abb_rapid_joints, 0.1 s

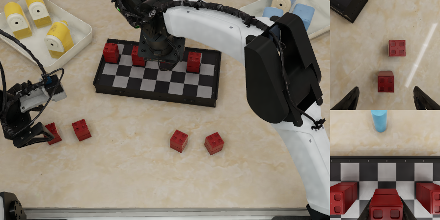R joints 43 134 117 -58 20 50, 418 7 81, 42 -8 -90, -17 -99 1, 31. L joints 12 77 44 -51 25 75, 233 278 78, 18 -40 -90, -91 -42 0, 79. Camera -127 3 713, 52 1 -85, -1 -100 -1
T_ROB_R: MoveAbsJ [43.5,134.3,117.3,-57.5,20.4,50.0], vmax, fine, tool0;
T_ROB_R: g_MoveTo 30.7;
T_ROB_L: MoveAbsJ [11.5,77.0,43.9,-50.9,25.4,75.0], vmax, fine, tool0;
T_ROB_L: g_MoveTo 79.5;

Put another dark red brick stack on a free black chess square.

T_ROB_R: MoveAbsJ [43.2,134.3,115.0,-55.0,20.2,49.8], vmax, fine, tool0;
T_ROB_R: g_MoveTo 25.6;
T_ROB_L: MoveAbsJ [12.1,79.1,39.1,-43.7,25.6,76.2], vmax, fine, tool0;
T_ROB_L: g_MoveTo 80.0;
